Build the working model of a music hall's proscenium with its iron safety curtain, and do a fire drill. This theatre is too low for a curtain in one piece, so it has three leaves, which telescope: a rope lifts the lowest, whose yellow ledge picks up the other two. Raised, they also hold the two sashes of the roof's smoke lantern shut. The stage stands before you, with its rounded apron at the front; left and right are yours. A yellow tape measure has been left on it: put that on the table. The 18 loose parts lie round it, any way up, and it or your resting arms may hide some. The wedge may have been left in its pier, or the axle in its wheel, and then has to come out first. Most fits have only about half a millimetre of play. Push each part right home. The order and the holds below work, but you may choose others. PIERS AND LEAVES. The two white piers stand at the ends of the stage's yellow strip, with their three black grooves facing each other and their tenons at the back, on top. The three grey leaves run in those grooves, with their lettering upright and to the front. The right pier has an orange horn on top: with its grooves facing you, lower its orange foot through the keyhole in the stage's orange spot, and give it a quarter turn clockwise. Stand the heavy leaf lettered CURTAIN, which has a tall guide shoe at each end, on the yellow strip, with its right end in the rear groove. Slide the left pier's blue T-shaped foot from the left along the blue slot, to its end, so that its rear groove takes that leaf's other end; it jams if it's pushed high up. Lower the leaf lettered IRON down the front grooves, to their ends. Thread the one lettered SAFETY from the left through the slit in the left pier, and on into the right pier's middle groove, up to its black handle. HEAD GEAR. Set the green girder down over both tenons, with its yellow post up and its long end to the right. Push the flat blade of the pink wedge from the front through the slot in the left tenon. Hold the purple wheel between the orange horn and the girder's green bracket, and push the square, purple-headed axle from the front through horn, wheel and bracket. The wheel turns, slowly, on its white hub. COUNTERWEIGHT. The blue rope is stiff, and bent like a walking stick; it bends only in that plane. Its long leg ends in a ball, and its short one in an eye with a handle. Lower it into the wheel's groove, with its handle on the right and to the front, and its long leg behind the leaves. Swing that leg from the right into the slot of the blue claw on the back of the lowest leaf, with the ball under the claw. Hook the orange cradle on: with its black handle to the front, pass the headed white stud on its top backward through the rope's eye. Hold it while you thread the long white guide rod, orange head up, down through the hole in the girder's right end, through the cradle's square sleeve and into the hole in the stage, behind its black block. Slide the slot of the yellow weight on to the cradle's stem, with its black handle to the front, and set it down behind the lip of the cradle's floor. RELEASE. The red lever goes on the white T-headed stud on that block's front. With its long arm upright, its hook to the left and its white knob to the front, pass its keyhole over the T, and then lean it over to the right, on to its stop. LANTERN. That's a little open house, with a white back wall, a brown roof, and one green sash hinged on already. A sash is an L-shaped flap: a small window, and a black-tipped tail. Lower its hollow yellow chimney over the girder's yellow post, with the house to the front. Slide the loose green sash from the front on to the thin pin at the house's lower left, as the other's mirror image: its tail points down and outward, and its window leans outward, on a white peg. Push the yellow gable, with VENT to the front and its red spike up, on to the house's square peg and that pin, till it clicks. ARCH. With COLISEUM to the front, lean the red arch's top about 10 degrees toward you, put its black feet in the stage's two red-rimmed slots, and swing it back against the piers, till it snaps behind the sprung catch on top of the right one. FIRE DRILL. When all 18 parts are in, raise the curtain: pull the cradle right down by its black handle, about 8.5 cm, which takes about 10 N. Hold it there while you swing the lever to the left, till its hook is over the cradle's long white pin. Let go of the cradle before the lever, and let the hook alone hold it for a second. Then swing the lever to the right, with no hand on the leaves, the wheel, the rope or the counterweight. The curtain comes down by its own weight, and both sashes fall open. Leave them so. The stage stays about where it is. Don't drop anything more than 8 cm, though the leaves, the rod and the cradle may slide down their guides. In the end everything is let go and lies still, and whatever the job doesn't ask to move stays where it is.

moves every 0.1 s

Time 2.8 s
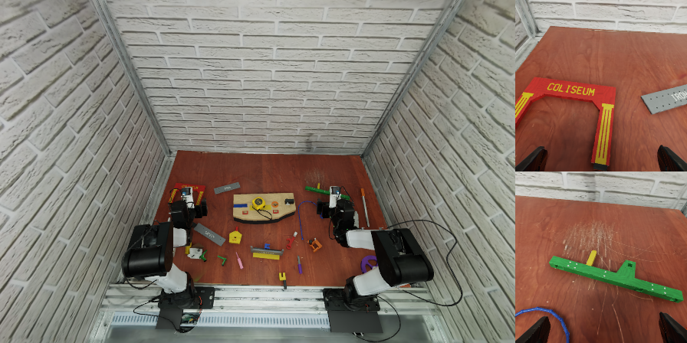C552 R588710376505545589599489500092 L431711376499543590600498503093

R501501493494500499500 L501502493493500499500
R501503487487500499500 L502505485486500498500
R501492485486500499500 L501494483485499498500
R501479489489500500500 L500483486486498498500
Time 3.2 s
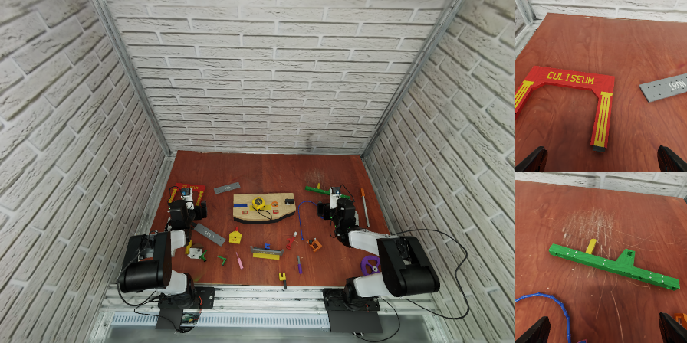C552 R588710373505552585599488501092 L431711373499551586600497503093

R500482477483501501500 L503485477480497497500
R499493464475501502500 L507493464473496496500
R498491443465503504460 L512490444463495496460
R498485427458504505460 L517483429457495497460
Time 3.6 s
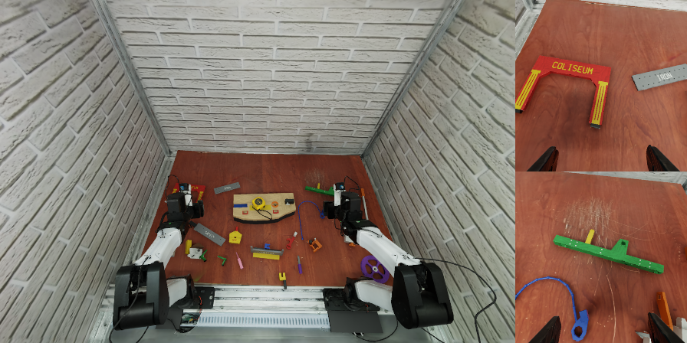C552 R589702367506564577599490501074 L433702367499563577600496505074

R497467422457504506460 L519466425457496499460
R495457419458504506477 L519457424458497501476
R494456429463504506487 L518455432462499503486
R492457437468503505500 L517455440466501504500
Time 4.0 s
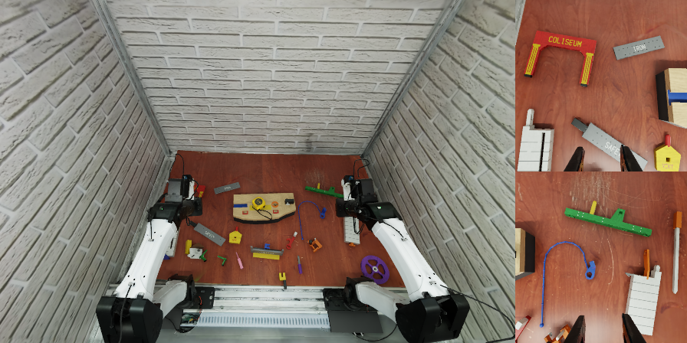C552 R587682352503583555600496499031 L441682354500582557600497504030

R492463459478502504500 L516460463476502504500
R492467480487501503500 L515463482486503503500
R493478490492501503500 L510474491492502503500
R494483494495500502500 L507481495495501502500
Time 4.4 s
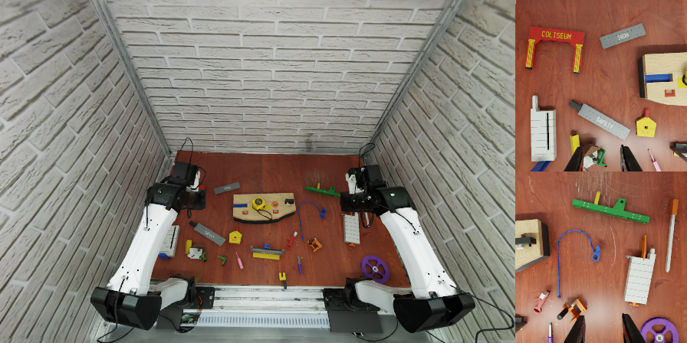C552 R585668346501589545600500498031 L449667350502589545600499498030

R496492493496500502500 L502491494496500502500
R496497494497500501500 L499496494497499502500
R497499494 L497498495497499502500
R497499496 L497498496
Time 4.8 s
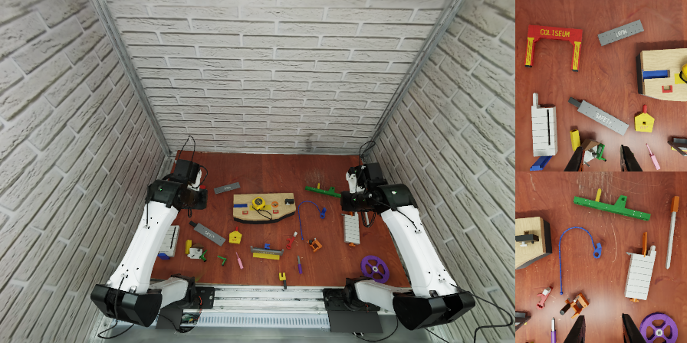C552 R585666345500590543600501498031 L450666349502590543600499497030

R498499497 L497497497
R498498498 L497497498
R498498498 L498497499
R498498499 L498498499
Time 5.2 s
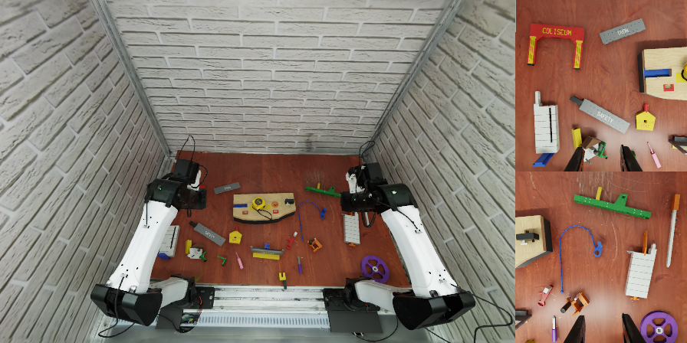C552 R584666345500591542600501498031 L449665348501591542600500498030

hold
hold
hold
hold
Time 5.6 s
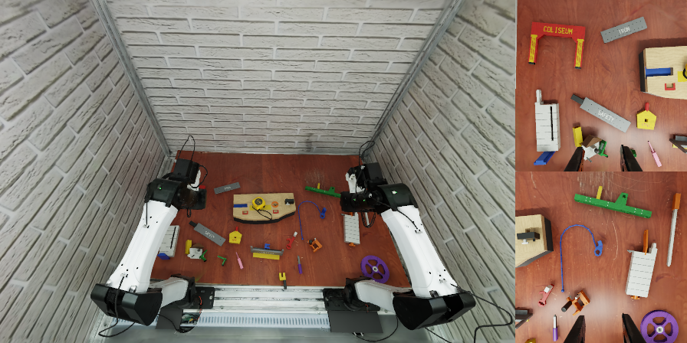C552 R584666345500591542600501498031 L449665348500591542600501498030

hold
R492497508506494506500 L510504501496494495500
R483494515513489513500 L519508501492488491500
R483494516518486516500 L534514506486484490538
R486494512520486516500 L544519508483481491538
